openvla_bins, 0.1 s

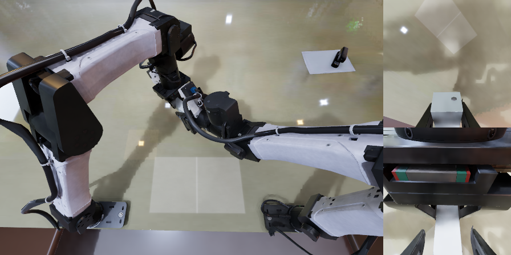R -23 -64 523, -64 -39 66, 70 -66 28, 55. L -50 -86 534, 11 50 86, 70 -65 29, 31. Camera 555, -1 -40 -91

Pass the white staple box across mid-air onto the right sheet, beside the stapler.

128 128 128 127 129 128 146 128 128 128 128 128 128 58
